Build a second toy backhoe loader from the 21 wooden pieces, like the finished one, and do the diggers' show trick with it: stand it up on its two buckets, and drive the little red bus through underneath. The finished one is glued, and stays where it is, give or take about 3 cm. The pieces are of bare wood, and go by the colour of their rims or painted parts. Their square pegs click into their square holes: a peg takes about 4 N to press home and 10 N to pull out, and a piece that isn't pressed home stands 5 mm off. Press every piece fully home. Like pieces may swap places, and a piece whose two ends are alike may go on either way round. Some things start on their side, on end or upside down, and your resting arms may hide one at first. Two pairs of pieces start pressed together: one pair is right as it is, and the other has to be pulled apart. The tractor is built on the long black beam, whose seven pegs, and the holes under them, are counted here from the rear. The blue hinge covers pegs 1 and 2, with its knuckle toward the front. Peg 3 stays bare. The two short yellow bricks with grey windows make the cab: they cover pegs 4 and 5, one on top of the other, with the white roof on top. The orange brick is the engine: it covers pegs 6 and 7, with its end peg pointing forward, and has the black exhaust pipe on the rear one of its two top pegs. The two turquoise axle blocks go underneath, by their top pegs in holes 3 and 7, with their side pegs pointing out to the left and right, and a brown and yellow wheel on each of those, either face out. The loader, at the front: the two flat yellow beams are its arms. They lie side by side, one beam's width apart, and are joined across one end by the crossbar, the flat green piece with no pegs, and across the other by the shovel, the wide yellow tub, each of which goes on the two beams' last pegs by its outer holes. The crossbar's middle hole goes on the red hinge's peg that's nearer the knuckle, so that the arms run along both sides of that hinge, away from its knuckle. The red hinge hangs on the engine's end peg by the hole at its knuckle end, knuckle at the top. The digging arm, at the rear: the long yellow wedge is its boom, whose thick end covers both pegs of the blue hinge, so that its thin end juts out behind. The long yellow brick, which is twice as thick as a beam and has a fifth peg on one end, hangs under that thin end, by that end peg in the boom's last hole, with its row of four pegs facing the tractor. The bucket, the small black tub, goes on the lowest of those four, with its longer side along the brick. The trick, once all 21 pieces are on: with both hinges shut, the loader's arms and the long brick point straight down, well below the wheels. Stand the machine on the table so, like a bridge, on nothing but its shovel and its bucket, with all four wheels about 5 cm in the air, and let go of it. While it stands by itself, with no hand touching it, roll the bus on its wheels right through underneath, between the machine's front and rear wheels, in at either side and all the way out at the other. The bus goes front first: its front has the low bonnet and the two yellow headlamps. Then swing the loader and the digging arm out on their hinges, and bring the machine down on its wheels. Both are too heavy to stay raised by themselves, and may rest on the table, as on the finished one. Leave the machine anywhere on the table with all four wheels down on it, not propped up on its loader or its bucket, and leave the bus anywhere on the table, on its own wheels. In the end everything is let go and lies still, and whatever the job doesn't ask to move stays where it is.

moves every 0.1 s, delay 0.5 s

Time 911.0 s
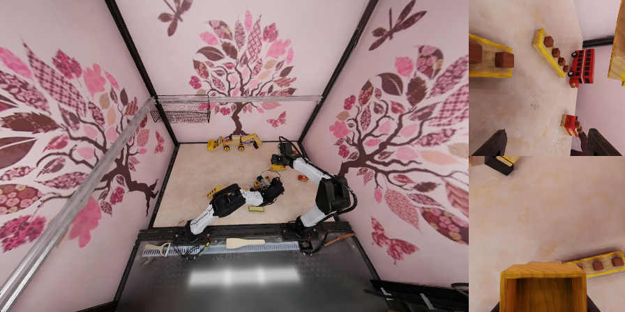C551 R573687397494583556600509498052 L571703359545537581538410520065

R506520494496499499490
R506518495496500500490
R506517495496501500490
R505516496496501500490
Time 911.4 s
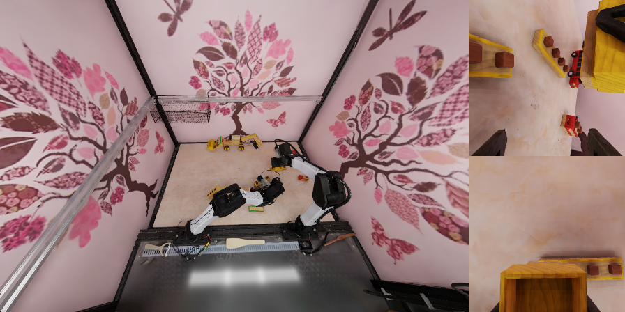C551 R573694396494587549599499514052 L571703359545537581538410520065

R505517495496501500490
R505518494496501500490
R505516494496501500490
R505514494496501500490
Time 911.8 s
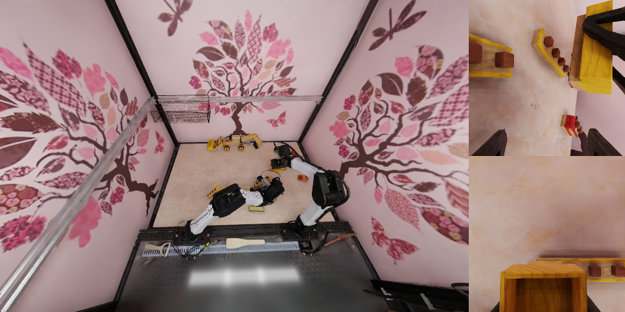C551 R574697396494587548599498516052 L571703359545537581538410520065

R505512494496501500490
R505512494496501500490
R505512493495501500490
R505512493495501500490
